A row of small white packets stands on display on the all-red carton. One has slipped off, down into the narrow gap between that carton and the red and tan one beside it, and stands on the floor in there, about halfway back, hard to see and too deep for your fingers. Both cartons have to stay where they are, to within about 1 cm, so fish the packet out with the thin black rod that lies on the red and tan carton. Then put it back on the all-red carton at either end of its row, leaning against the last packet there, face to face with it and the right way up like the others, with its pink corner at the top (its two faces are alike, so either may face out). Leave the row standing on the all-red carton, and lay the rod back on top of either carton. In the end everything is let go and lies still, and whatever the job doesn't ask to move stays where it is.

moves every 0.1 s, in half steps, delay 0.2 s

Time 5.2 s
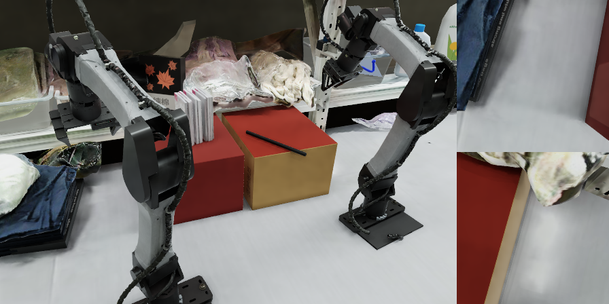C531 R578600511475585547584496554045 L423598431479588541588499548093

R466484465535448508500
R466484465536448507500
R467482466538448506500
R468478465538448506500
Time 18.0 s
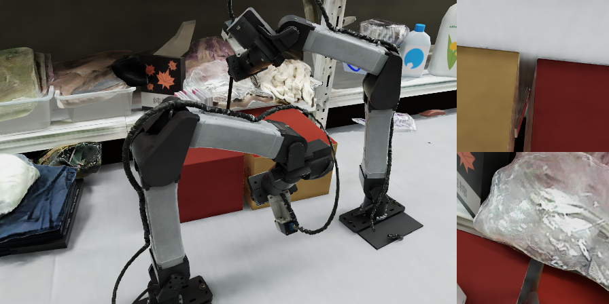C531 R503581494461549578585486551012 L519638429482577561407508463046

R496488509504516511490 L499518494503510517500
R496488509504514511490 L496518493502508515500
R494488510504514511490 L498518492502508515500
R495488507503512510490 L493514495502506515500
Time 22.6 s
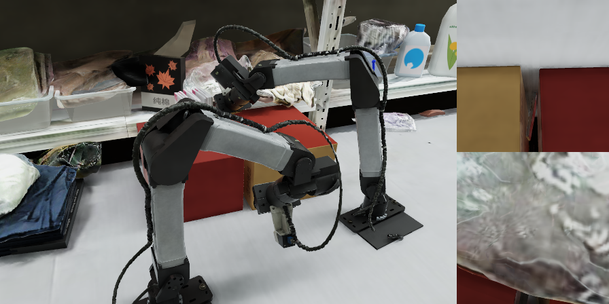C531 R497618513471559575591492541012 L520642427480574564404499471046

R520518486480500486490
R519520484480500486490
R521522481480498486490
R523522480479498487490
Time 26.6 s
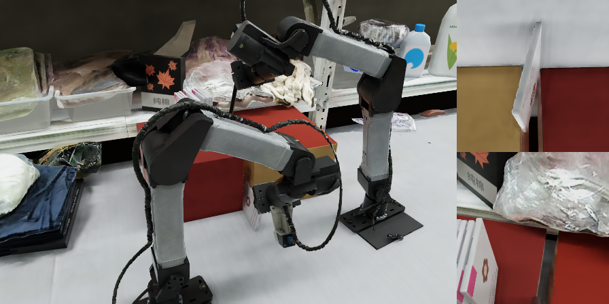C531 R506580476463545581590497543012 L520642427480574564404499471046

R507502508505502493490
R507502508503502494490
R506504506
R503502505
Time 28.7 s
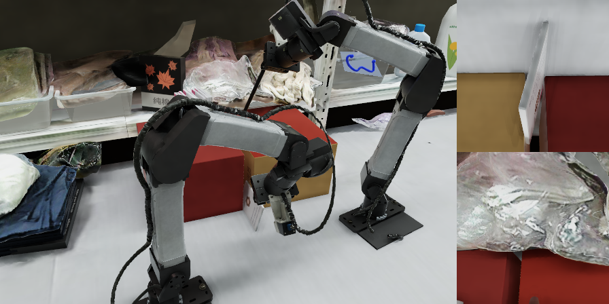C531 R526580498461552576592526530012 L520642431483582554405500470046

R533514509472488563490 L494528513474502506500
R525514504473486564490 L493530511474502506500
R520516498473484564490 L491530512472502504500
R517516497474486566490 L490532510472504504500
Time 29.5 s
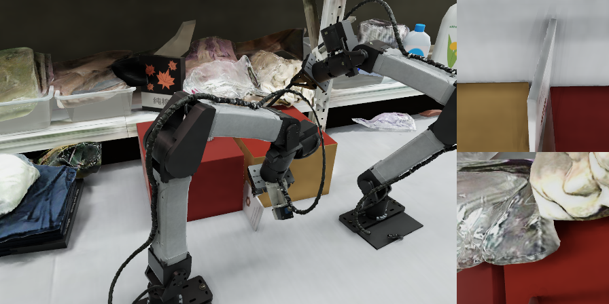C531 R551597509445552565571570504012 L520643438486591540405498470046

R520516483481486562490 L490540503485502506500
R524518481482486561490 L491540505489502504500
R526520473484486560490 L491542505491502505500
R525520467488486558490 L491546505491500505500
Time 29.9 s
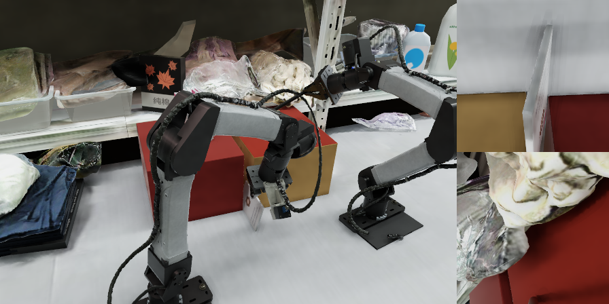C531 R561606511438547563551585488012 L519646440486592535404496471046

R508506465495482547490 L488546500491500508500
R505508460497480546490 L487546501491500508500
R510512457498482545490 L486546499491500508500
R513520455498484540490 L486546499491500508500
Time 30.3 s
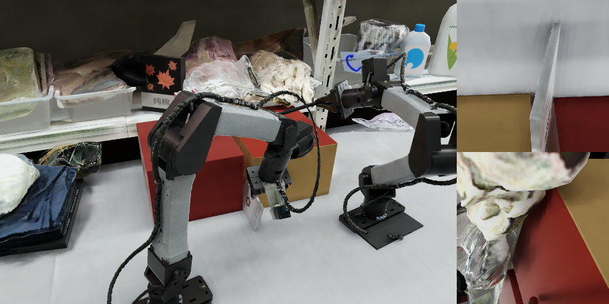C531 R570614510433540563531592475012 L520647441487592536404497471046

R506520455501484537490 L486546499491500508500
R494512457505480532490 L486546499491500508500
R490512462506480526490 L485544497491500508500
R490508467508480521490 L485542497490500506500
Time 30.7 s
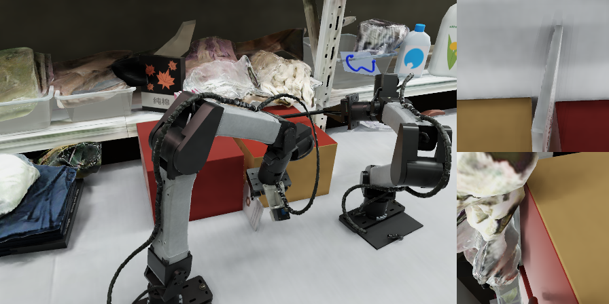C531 R575620506429530564513594470012 L520649442487592536404497472046

R486500471509480516490 L484540496490500506500
R482498473510482513490 L484540496491498508500
R481500476510482510490 L485540495491498508500
R482504478509484508490 L485540495491500508500
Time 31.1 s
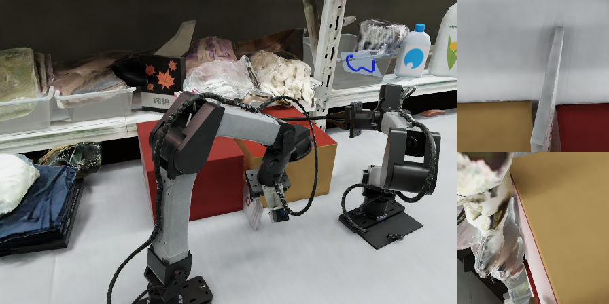C531 R577624504427526563506595469012 L520650442487593536404497472046

R484506481509484508490 L484542496491500508500
R484506481508484507490 L484542496491500508500
R484508481508486507490 L484540496491498508500
R484502481508486507490 L484538496491498508500
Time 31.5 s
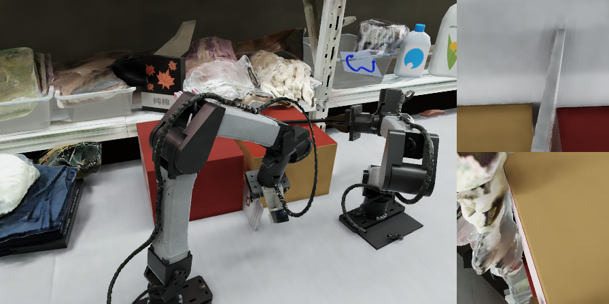C531 R577626504425524562505595469012 L519651442487592536404497472046

R484500481508486507490 L485536495489498509500
R484498481507486505490 L483536494489498509500
R484498481507486505490 L484534493491498508500
R484498481507486505490 L484532493491498508500
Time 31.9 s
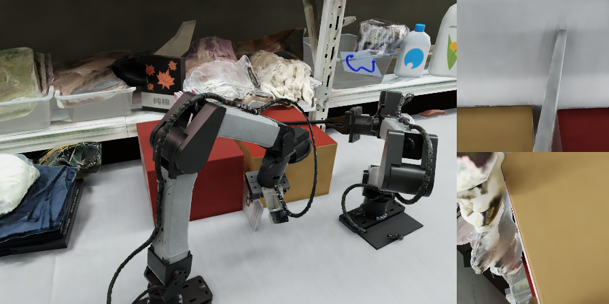C531 R577627504425523562504595470012 L519652443487592536404497472046

R484498481507486505490 L487528494492500507500
R486496485506488503490 L490518494493500504500
R489494488506490503490 L495508496
R492492493505492501490
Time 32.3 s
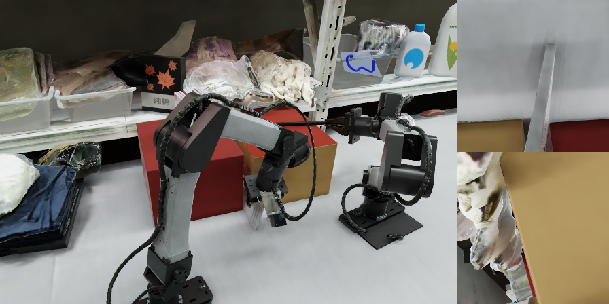C531 R576628502423521561503596471012 L518656442484593532404493471046

R495496496
hold
hold
hold
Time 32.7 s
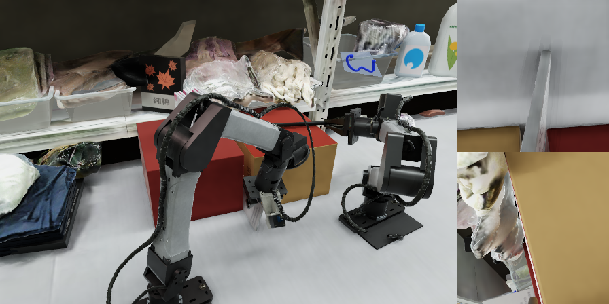C531 R575627501421519558503596474012 L517656442484594531404493471046

hold
R501500502497502499526 L500500500500500500460
R501500502497502499526 L500500500500500500460
R501500502498502501520 L500500500500500500475
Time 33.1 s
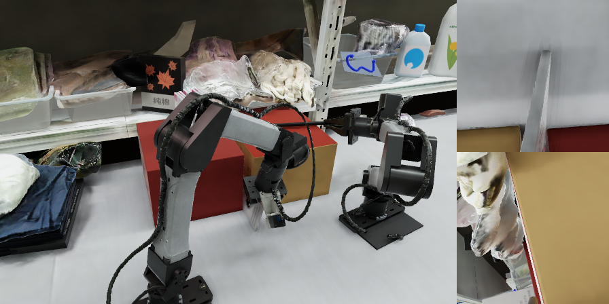C531 R575627501421518558504597474012 L517656442484594531404493471046

L504500500501500497495
L505500501
L507502500
L507502500
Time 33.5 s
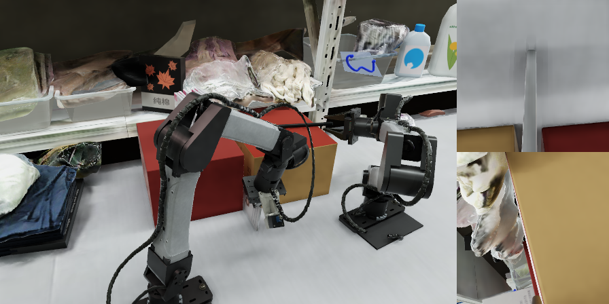C531 R575627501421519558503596474036 L517656442482593531405491472005

L505500501
L505502501
L504502500
L504502500
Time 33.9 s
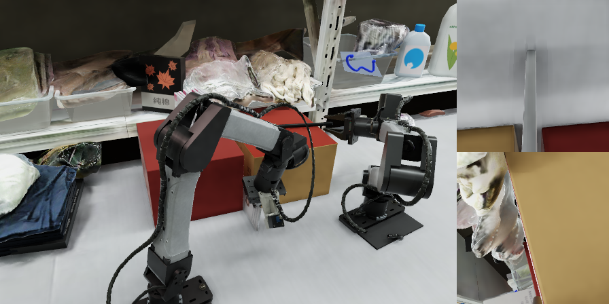C531 R575627501421519558503596473036 L517656442482593531405491472005

R525500504501506497500 L504502500
R552502507501514497500 L504502500
R568492509501516497500 L511490480503500498497
R562480503502512496500 L517478462506500499497
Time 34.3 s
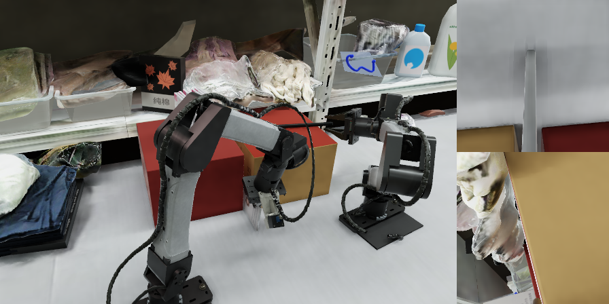C531 R577627502423519561503596473036 L517656442482593531405491472005

R538452494503506489500 L522466446513500502497
R522434490502502483500 L522456439518500503497
R493422476498496473500 L515448438522500506497
R476428467490494467500 L512444442526500506496
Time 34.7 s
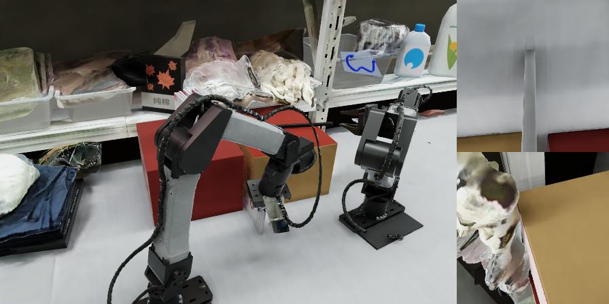C531 R589623505432523570503596472036 L520656436482593533404491473005

R452458449481486463500 L509450444533504509496
R435484436472478463500 L497456444537504516496
R451508448474484476500 L483464466530500515496
R456520445474484476500 L480464482535502517497
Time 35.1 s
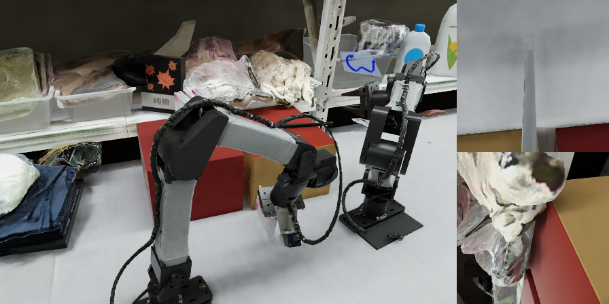C531 R586609502434534567523594474036 L525651425483589542403492477005

R455524443473482474500 L483462491541504518497
R460516451480482477500 L482466497537504516497
R461508449482482478500 L499462503541510518497
R464514447481484476500 L507460517544512521497
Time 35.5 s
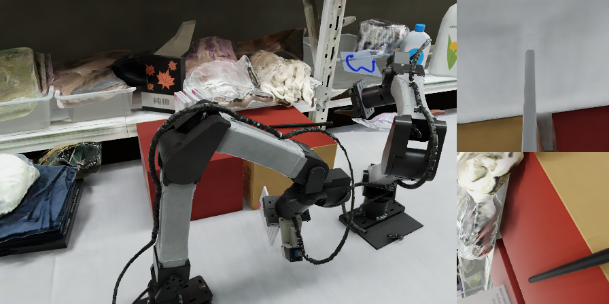C531 R576609494432549554539587470036 L526649419480582554402489481005

R456512436480478474500 L523452528552518525497
R457508435480480474500 L539444531553522527497
R469506442483486475500 L547434533556522525497
R473506446483488475500 L544428532556524525497
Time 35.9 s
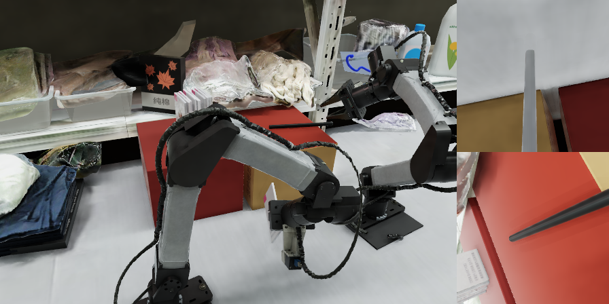C531 R569610486430558541552581473036 L528648418479573565402485485005

R478504450483490475500 L527438526544518523497
R479502452483492475500 L511450519532512519497
R481502451485492474500 L502458515521508513497
R481502451487492473500 L500464512518506511497
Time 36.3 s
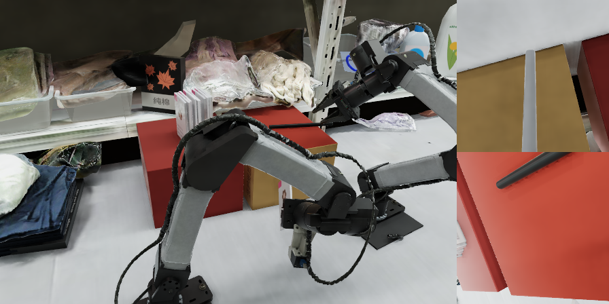C531 R562609475431568527564574478036 L535644420481557580402480491005

R483500450490494471500 L501468509515506510497
R482498448492494470500 L500470507515504510497
R481500444495494468500 L501474506511504507497
R481504444498494464500 L502480503508502507497
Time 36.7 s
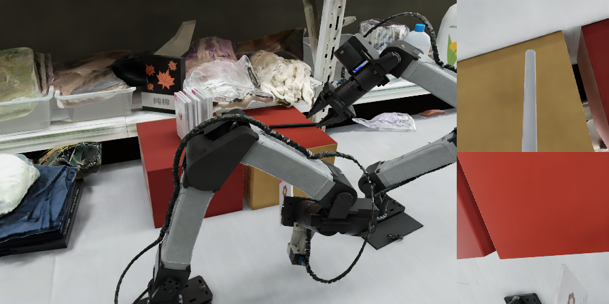C531 R555608464437577512575564485036 L535641422481552583403478492005

R482512441501496462500 L499492503505502504497
R482518441505496460500
R490520455506500466500
R493528460509500467500 L499504498
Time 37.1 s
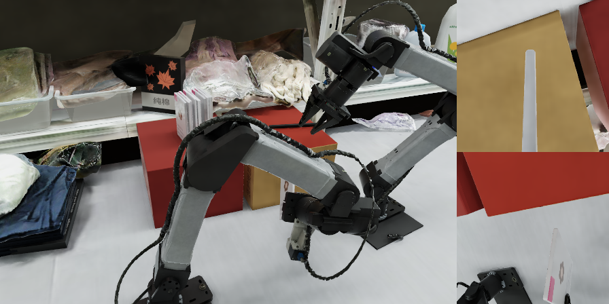C531 R548607451448585503585552495036 L536638422481548586403475492005

R494538457509498467500 L499504498
R490542448510494466500 L499504498
R496532465508498474500 L497504499
R497542474508500477500 L498504501
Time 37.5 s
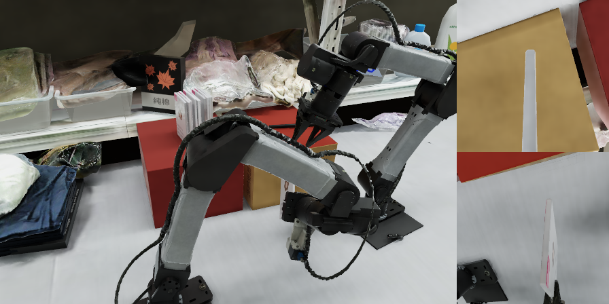C531 R544612441462593501593538502036 L536638422481547586403475492005

R499546478508500482500 L498504501
R499548478508498482500 L500504500
R496558486508498482500
R497556499506502487500
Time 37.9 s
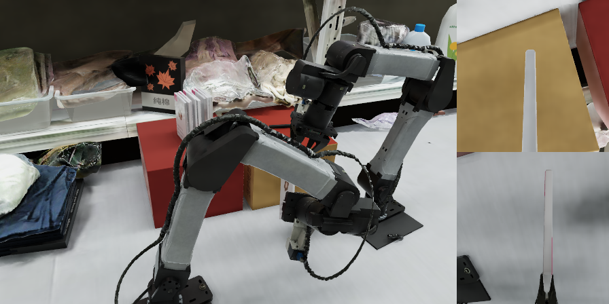C531 R541617435471596501595529505036 L536638422481547586404474493005

R500552504506502490500
R503538505507502492500
R501530506506502494500
R502530508506502494500
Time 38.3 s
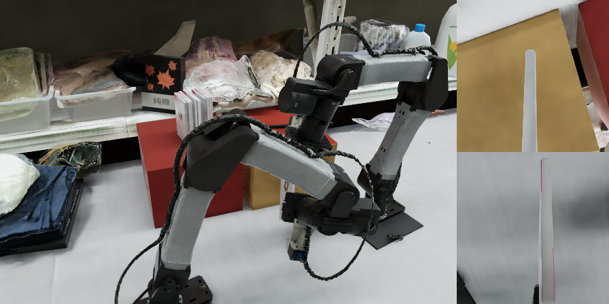C531 R539624433475597502597525506036 L536638422481547586404475493005

R505534509507500492500
R508532509507500492500
R506530510507500492500
R508532509507500492500
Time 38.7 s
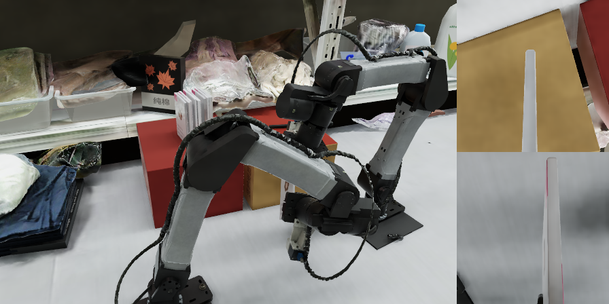C531 R538627432474597501596526506036 L536638422481547586403475493005

R508530509507500492500
R510524510507500492500
R510518510507500492500
R512516509506500490500
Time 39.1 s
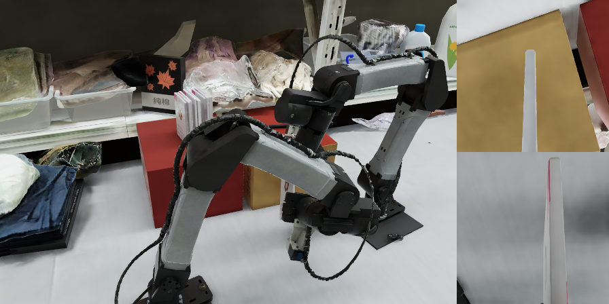C531 R538630432474596501596526506036 L536638422481547586403475493005

R515516510507500489500
R516516512507500489500
R516516512507500489500
R516514512507500489500
R515512510507500492500
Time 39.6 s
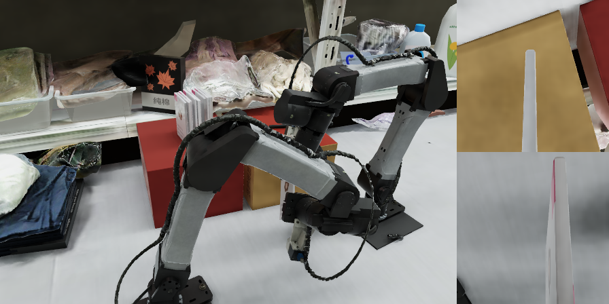C531 R537630432473596501596527506036 L536638422481548586403475493005

R511506507504500495500
R506502503
R501500502
hold
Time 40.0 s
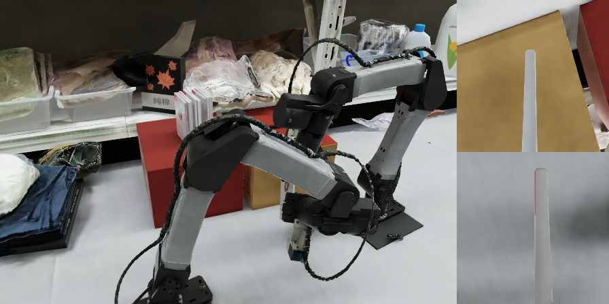C531 R539632433477597504597523506036 L536638422481548586403475493005

hold
hold
R499498498498500501464
R499498498498500501464
R499498498498500501485
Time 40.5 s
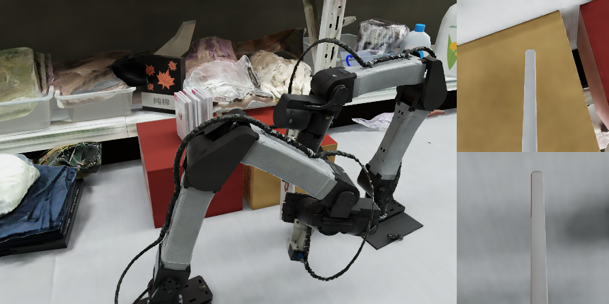C531 R539632433477597504597522506026 L536638422481548586403475493005

R497498499
R497498499
R497498499
R497498499
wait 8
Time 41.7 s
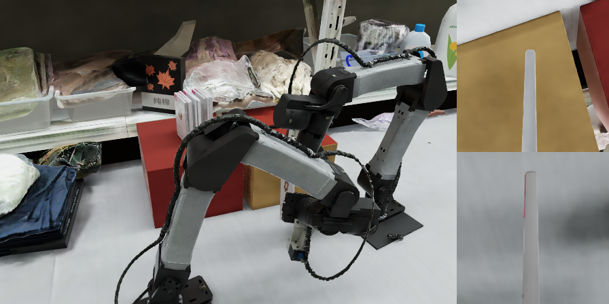C531 R539632433478597504597522506005 L536638422481548586403476492005

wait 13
L500500500500500500540
L499500498500500500540
L499500498500498500529
R505502501
R507502500
R507502500 L503498501500498493500
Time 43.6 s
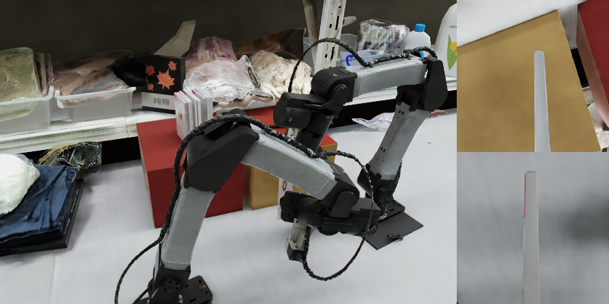C531 R538632433476597503597524506005 L535638422481547586404472494044

R507502500 L503496501502498492500
R504502500 L505492493500498493500
L506490487500498493500
R502476503510500501497 L508486482
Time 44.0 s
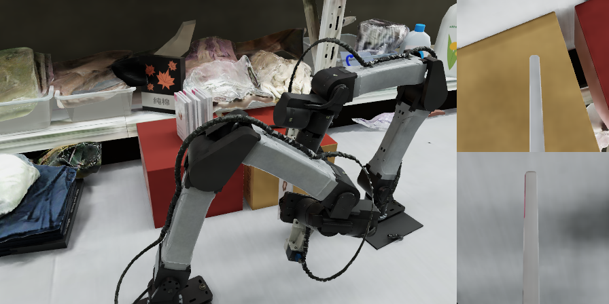C531 R538632433476597503597524506005 L535639422480547586404472493044

R501452509516500504497 L505486481
R501428522527498510497 L501490481
R508424534532498511497 L497494483
R513432543536498509497 L496496486
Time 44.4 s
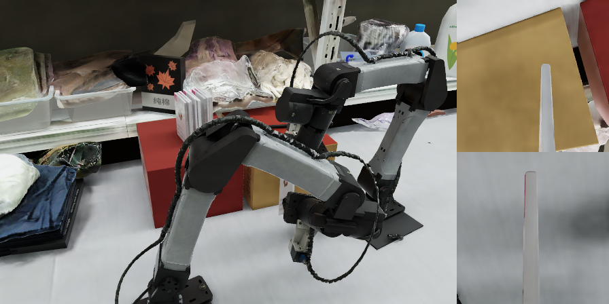C531 R538626433474596506596526508005 L537636419482547586403476493044

R513432550535496508497 L496494486498500501500
R508424553534494510497 L496494486
R504418555532492511497 L496494486
R504440546527492507497 L497494490
